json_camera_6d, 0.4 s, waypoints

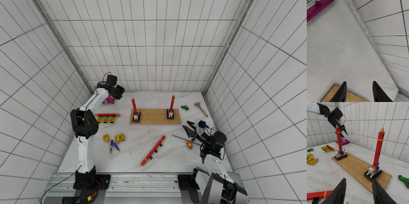R 207 141 671, -67 -55 50, 74 -52 43, 41. L -255 -69 906, 21 6 98, 53 -85 -6, 43. Camera 794, -1 -64 -77
{"right": {"position": [0.207, 0.141, 0.671], "rotation": [-0.028, -0.660, -0.751, 0.743, -0.516, 0.425], "gripper": 0.041}, "left": {"position": [-0.255, -0.069, 0.906], "rotation": [-0.825, -0.525, 0.209, 0.526, -0.849, -0.056], "gripper": 0.043}}

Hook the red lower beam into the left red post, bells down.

{"right": {"position": [0.207, 0.141, 0.671], "rotation": [-0.030, -0.659, -0.752, 0.743, -0.517, 0.424], "gripper": 0.042}, "left": {"position": [-0.359, 0.012, 0.907], "rotation": [-0.967, -0.208, 0.147, 0.249, -0.888, 0.386], "gripper": 0.042}}
